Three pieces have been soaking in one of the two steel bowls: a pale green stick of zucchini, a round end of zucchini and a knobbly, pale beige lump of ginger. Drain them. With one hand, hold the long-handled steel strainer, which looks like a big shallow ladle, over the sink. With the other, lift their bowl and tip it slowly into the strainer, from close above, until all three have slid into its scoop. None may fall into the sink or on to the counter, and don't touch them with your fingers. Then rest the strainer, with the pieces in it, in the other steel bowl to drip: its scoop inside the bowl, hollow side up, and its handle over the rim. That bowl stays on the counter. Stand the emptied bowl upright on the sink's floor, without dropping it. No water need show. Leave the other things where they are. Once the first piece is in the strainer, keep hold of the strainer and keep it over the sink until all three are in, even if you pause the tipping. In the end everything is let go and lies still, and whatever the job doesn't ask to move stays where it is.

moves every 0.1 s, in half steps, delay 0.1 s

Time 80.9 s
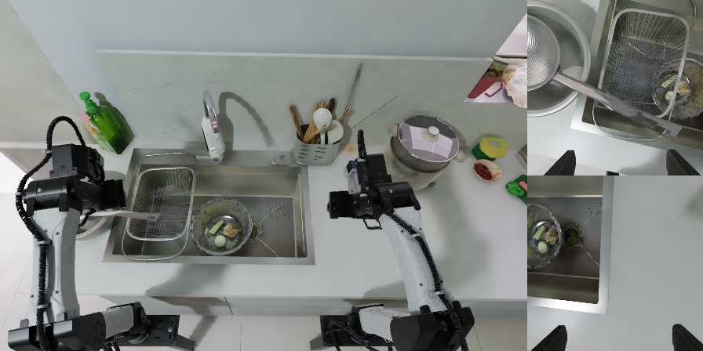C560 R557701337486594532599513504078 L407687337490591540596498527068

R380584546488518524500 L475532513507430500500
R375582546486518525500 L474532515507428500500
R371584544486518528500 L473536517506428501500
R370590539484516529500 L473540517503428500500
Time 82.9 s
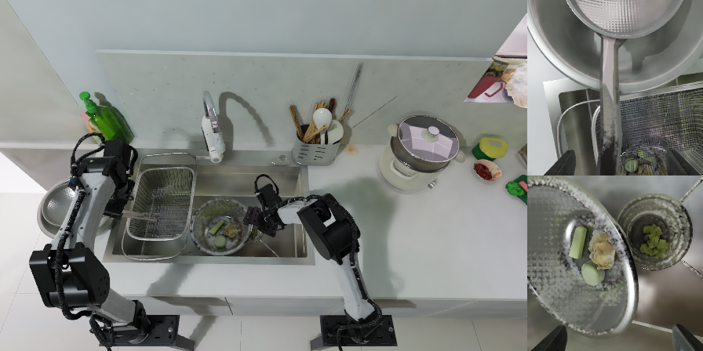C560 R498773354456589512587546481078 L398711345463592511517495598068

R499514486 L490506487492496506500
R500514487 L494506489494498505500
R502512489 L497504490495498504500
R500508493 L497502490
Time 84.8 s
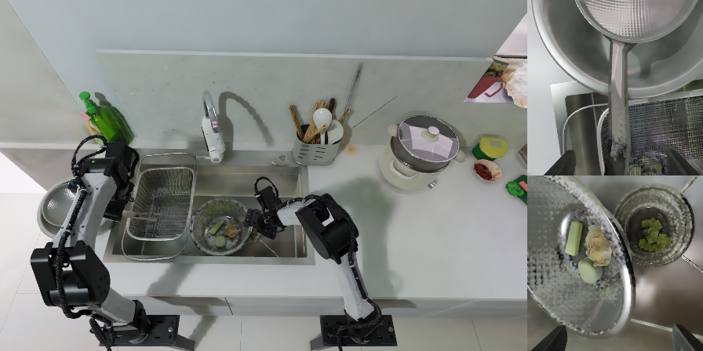C560 R498778351456589509587545479078 L397713342460592506515500599068

R478554511 L488538514
R468544521507500502500 L485534524509500498500
R461532529510500503500 L482534526510502497500
R464522532510500503500 L482530526510500497500
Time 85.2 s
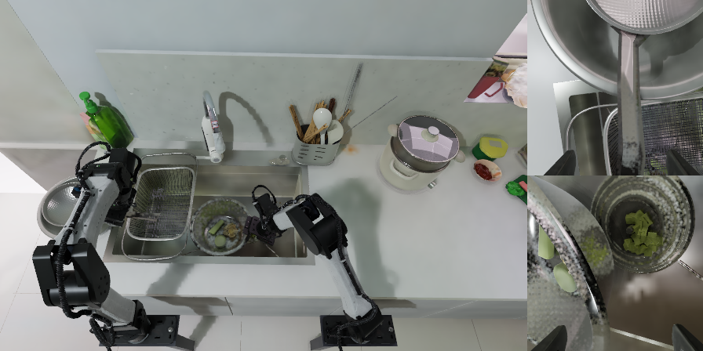C560 R496789350457590506588543479078 L396718341461592504515502599068

R470518530510502503500 L482526526510500497500
R479512525507502502500 L487520527509502498500
R485508521507502502500 L489518526508502497500
R490500520506502501500 L489516523508502497500
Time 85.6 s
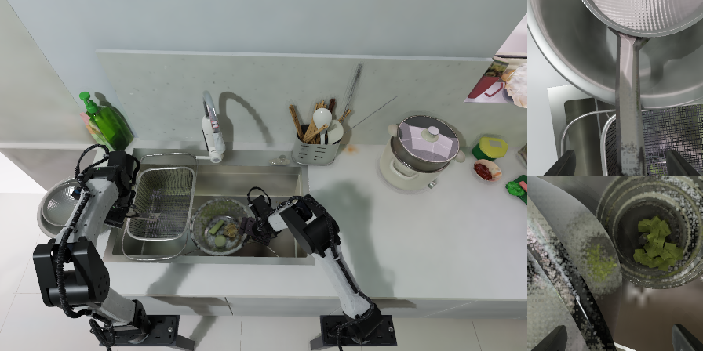C560 R493793351456590507587544480078 L395721342460592505515501599068

R490494520506502501500 L490512520508500497500
R491492519506502501468 L490510517506500498477
R492492516506502501468 L491508519508500497477
R495494514506502501483 L491508519505500496489
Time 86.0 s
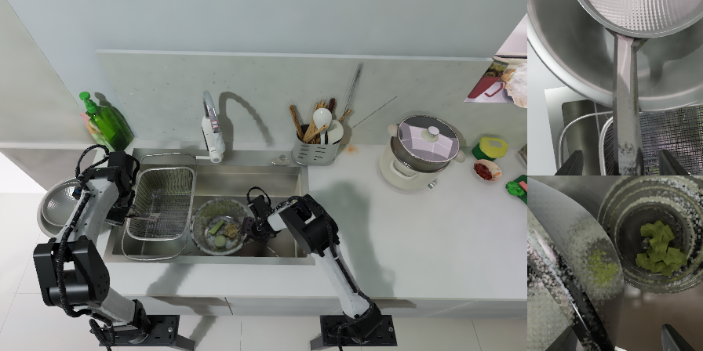C560 R492793352456589507587545480047 L394721342460592506516500599046

R495494514506502501500 L494508515
R495494514 L500506510
R497494512 L503502508
R499496508504502499460 L504498505503500498460
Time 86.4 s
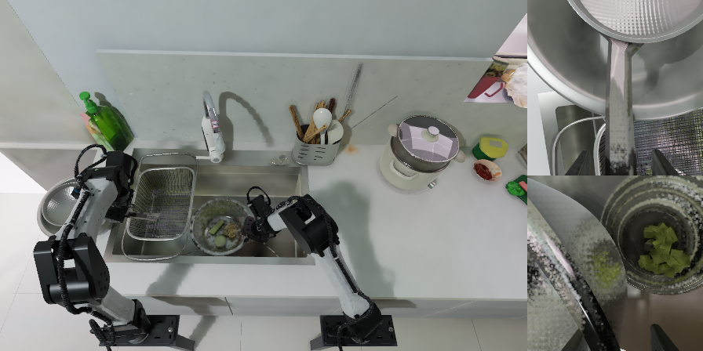C560 R492792353455589508587546480046 L394722344461592507516499599046

R501498504503500498460 L501498502502500499460
R501500502502500499475 L500498500502500499476
R503500500500500497488 L500498500500500500479
R503500500500500497488 L500498500500500500479
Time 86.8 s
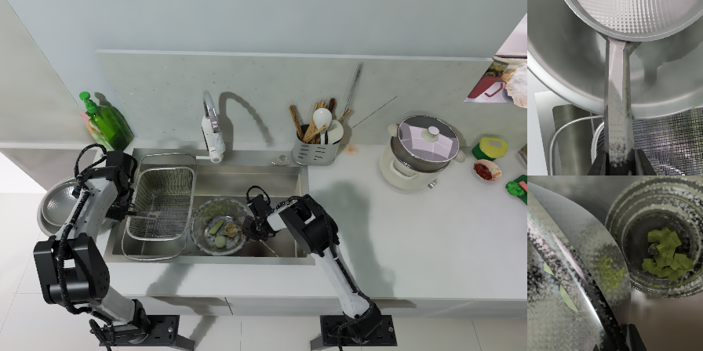C560 R491792353455589509586546480013 L394723344462592507516499599022

R503500500502500499488 L500498500500500500479
R503486500 L500488500
R506474501 L500478500
R516456501 L502458499
R527440500 L503440498
R547426500 L504426495
R554414502 L506422488
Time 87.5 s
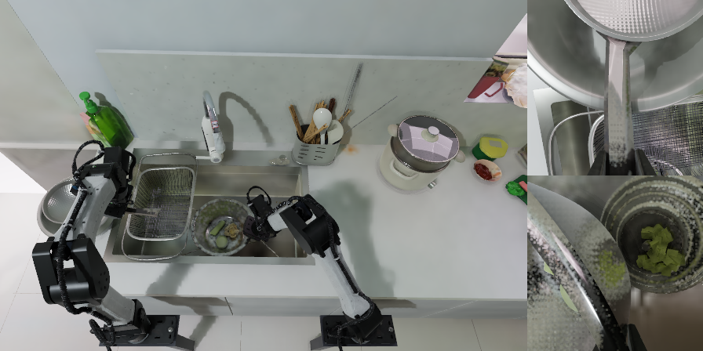C560 R495791351458591509588542479013 L394717346464593510516496599022

R551414512502498506490 L507432482496500505490
R539412519506496511490 L508442477494498505490
R514424515507494512490 L506458478494498505490
R496436508507492512490 L506468481496498505490
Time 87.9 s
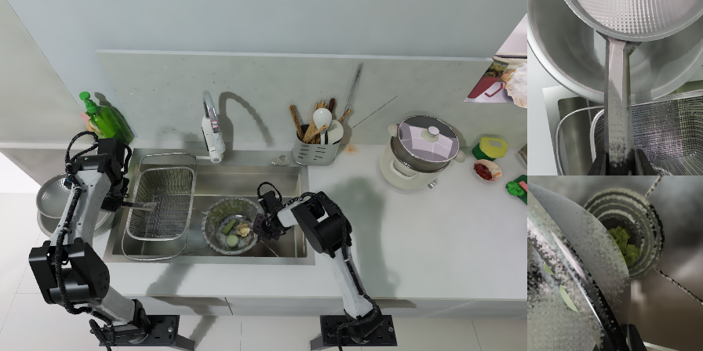C560 R504785352462592509589539476013 L395710345464593509516497599022

R488446504505492514490 L505478486
R487450502505494514490 L504480489
R486450505505494514490 L504480492
R485448506505494514490 L504480492
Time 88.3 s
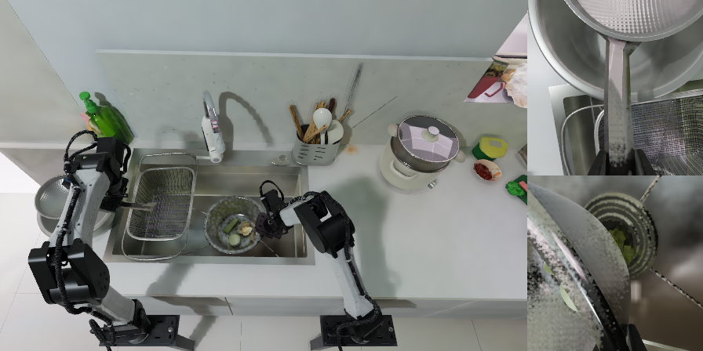C560 R505785352462592508589539477013 L395709344464593508516498599022

R481450511506496515490 L502482493
R480458510505496514490 L496484495
R488478504502498509490 L494486495502498506490
R494496499 L492488496
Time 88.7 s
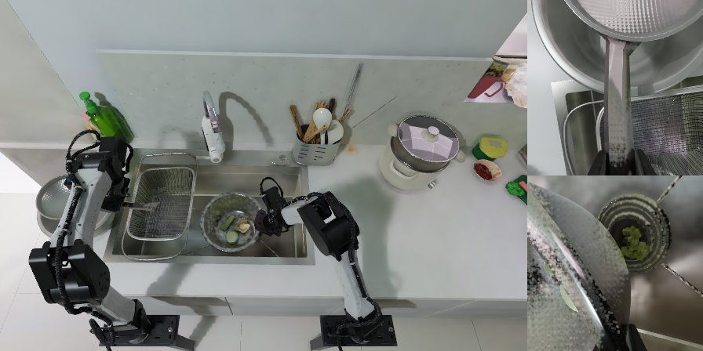C560 R503778353457590510587544480013 L396708344464593507515499599022

R500504500 L493490498
R501506502 L496492501
R501504502 L497494500
R501504502 L500496500
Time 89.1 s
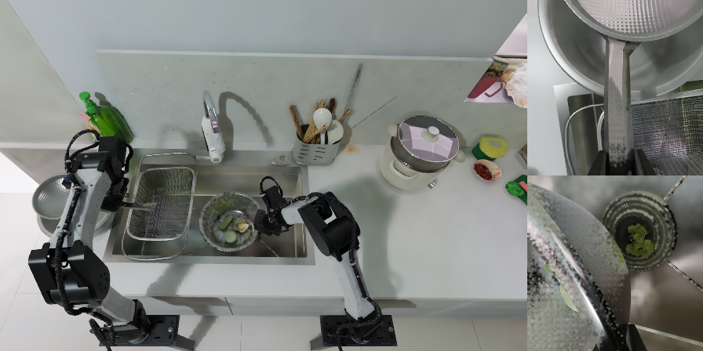C560 R502778353456589509587545480013 L395707344462592507515498599022

R501504502
R501504502
R501504502
R501504502
R501504502
R500504500
R500504500
R500504500
R500504500
hold
R500504500
R508484501 L518494494499510498490
R516464501 L536484488499522498490
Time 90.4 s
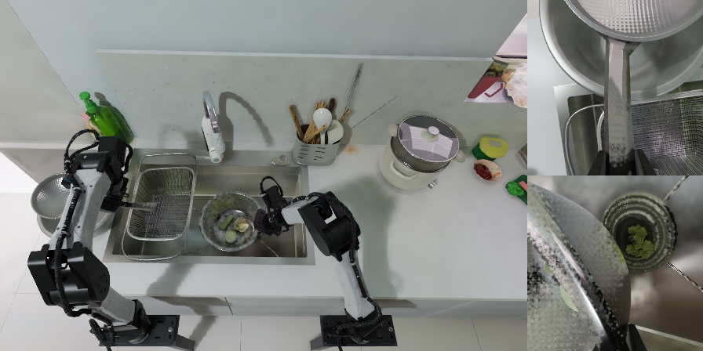C560 R503778353456589510587545480013 L396707344461592508515498599022

R527426503 L560476473498540497490
R537390503500498500490 L572474456495554496490
R538356507503492498490 L574486442491566494490
R537346510503488498490 L572500439486572495490
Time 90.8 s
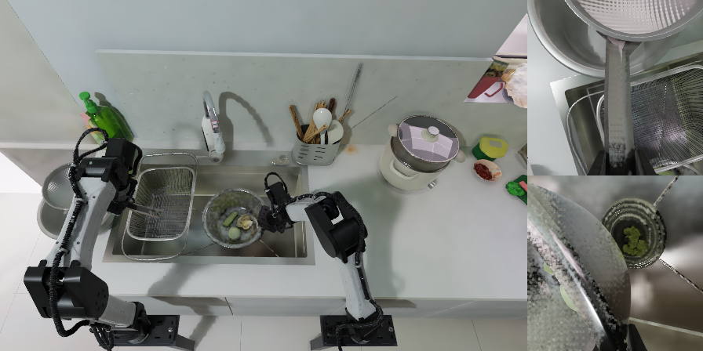C560 R507767355457589511587545479013 L406700340464591521537494593022

R538350507501482492490 L563514441485578494490
R539354509502478489490 L558522447485580494490
R544356509503472483490 L549528456485582494490
R552356509506468478490 L548528464488584494490
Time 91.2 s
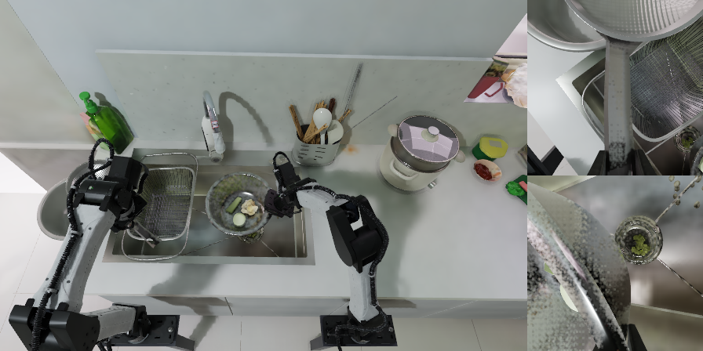C560 R512747361458590512589543486013 L413700330472592527568499573022

R557362510510464473490 L545534474490586493490
R563366508512462469490 L545536484493588490490
R564380505514462465490 L545538494496588491490
R562392504515462464490 L544540502499588488490
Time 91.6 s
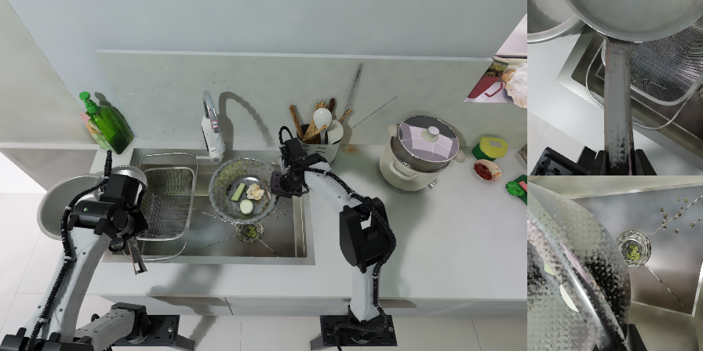C560 R518728368465592515594535504013 L418705322484595528591504541022

R560414500515466464490 L542544509499588488490
R559428499514468462490 L542546513500588487490
R554442500515470464490 L550550520503588488490
R552446504518472464490 L557552523505590486490
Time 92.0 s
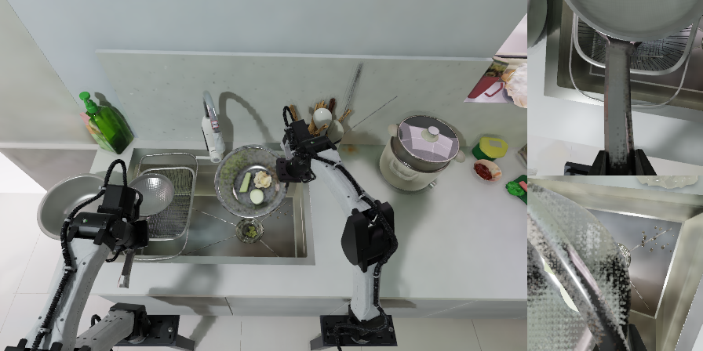C560 R524715372474594522595521522013 L421712319494597525600505503022

R546454505519474466490 L567554527506590485490
R545454507522476466490 L580556531508588484490
R542450509526478468490 L601562532508586484490
R538444511530480470490 L624568533505584484490
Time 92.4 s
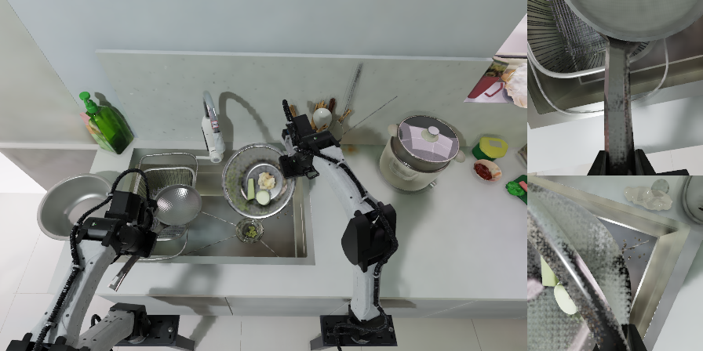C560 R528713374484595528594506535013 L428720318504597522593504464022

R534436512534482472490 L647570528503574483490
R530432513538482474490 L661566523503562483490
R528440511539484476490 L668556515504542482490
R527448513539484476490 L668548508503524480490
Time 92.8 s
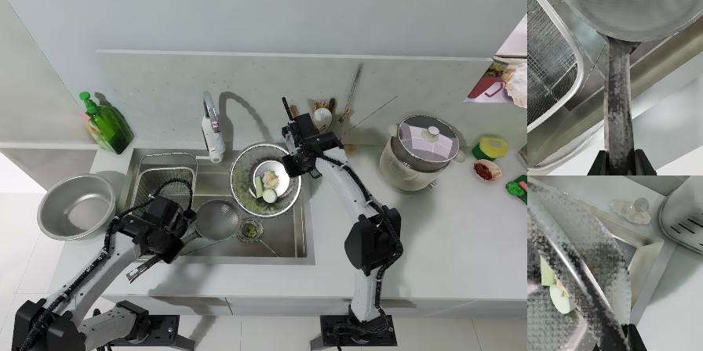C560 R532708376489592538590492543013 L449730318511598516572503431022

R520454513538488477490 L638536508503506480490
R514454515536490481490 L610524511504494482490
R508454514530494487490 L571510519505488484490
R506454511524496492490 L551502525505488484490
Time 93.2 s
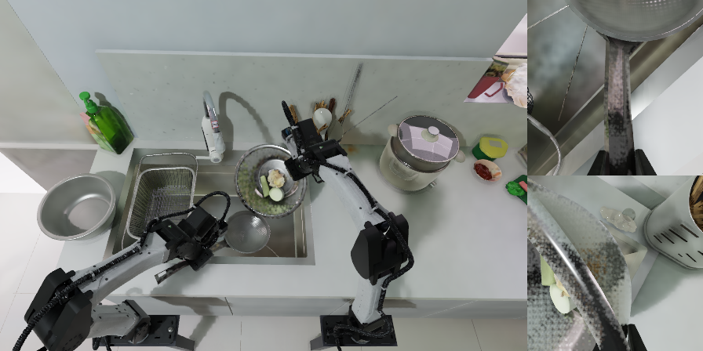C560 R534708376493588547586481548013 L464736315513598515568502427022

R506456511520500493490 L538498524504492485490
R505458506518500494490 L534498522504496485490
R507460502515502494490 L533498521502498486490
R506462501514502495490 L531498519502498486490
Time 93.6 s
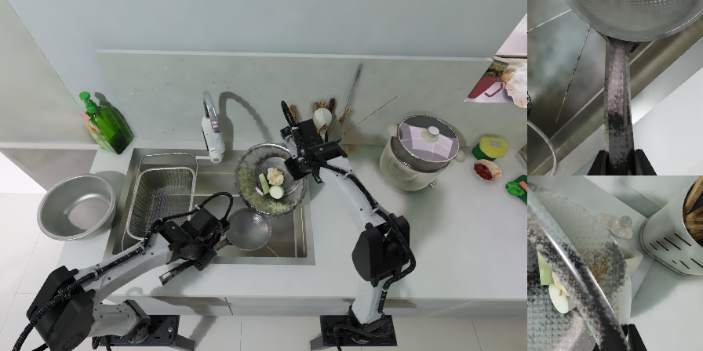C560 R534707377494586550585478548013 L465736316514598517571502429022

R506464501512502496490 L529498516500500487490
R504476502509502498490 L523498511502500489490
R502490503 L516498505498500491490
L510498500498500494490
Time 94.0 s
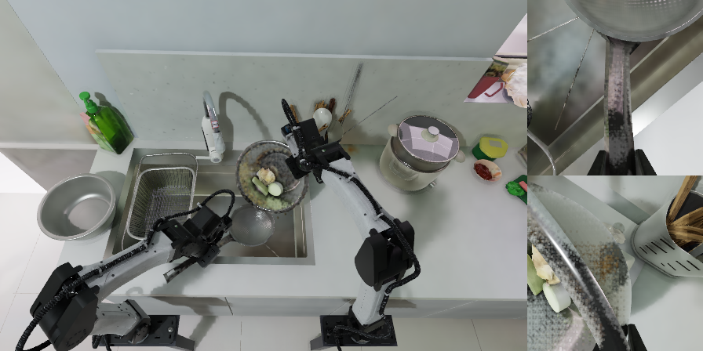C560 R535702377495584555585475547013 L468735319518597519571501430022

R501506502 L505500496
R498506501 L502500496
R497506500
R498506501
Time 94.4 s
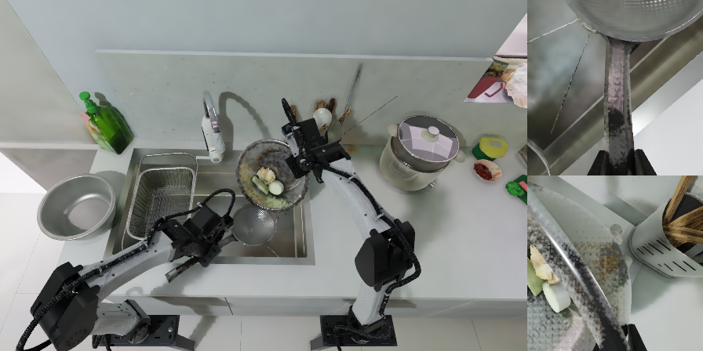C560 R535702378496583555585474546013 L469735318519596518571499430022

R498506501
R498506501
R500506500
R500504500
R499504498
R499504498
R499504498
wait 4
R496500491505500496490
R490496480514500492490
R489488468522500489490
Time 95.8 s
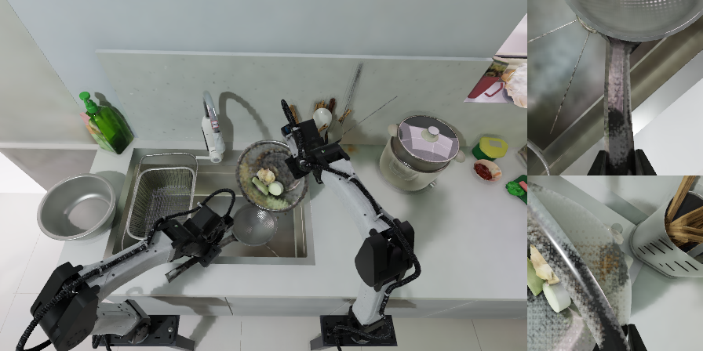C560 R534705376497584554584473547013 L469735318519596518571499430022

R489466466532502489490
R494444475540504490490
R496436485544506489490
R499440488542508489490
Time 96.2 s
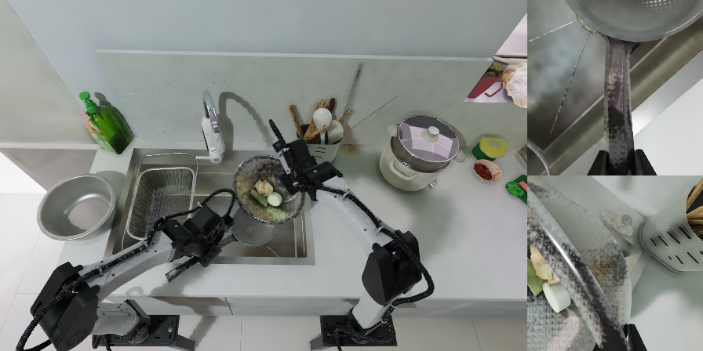C560 R531705368500578562580463547013 L469735318519596518571499430022

R500448487539510489490
R503454488537510490490
R506454488536510491490
R506450491534510492490
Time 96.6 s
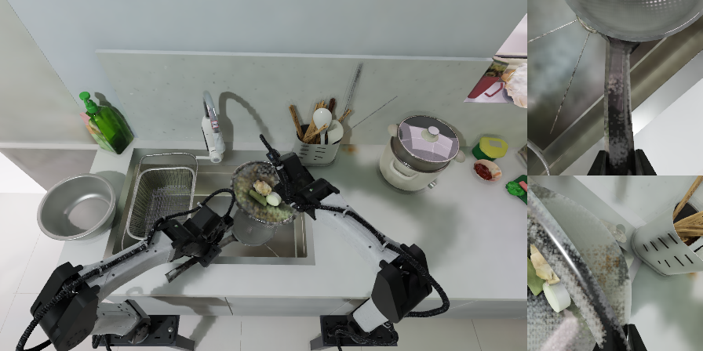C560 R528704363503570571577453543013 L469735318519596518571499430022

R504444495534510492490
R504444495532510493490
R505446494532510493490
R507450492531510492490
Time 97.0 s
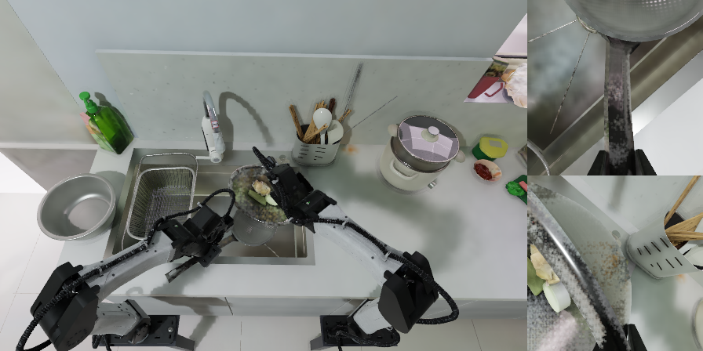C560 R526701359505563578575446539013 L469735318519596518571499430022

R508452491531510492490
R507452492531510492490
R508452491531510492490
R508450491531512492490
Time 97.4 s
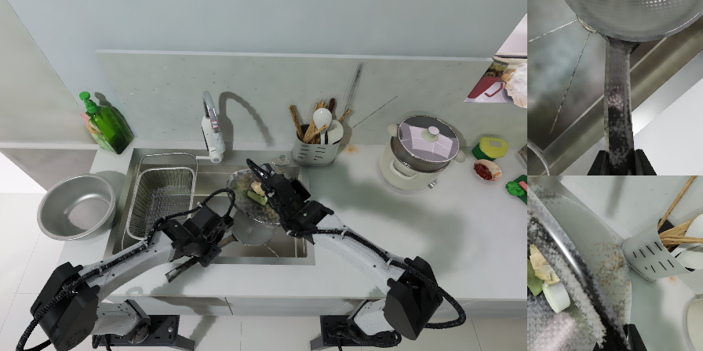C560 R524700356506556582572440535013 L469735318519596518571499430022

R507450490532512493490
R507450490532512493490
R509452488532512493490
R509450488531512492490
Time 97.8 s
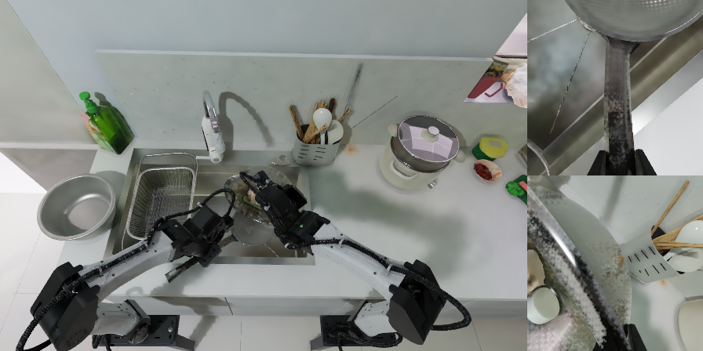C560 R522699352507549587570435531013 L469735318519597518571499430022

R512450489532514493490
R510452487532514493490
R510452487531514495490
R511454484531514495490
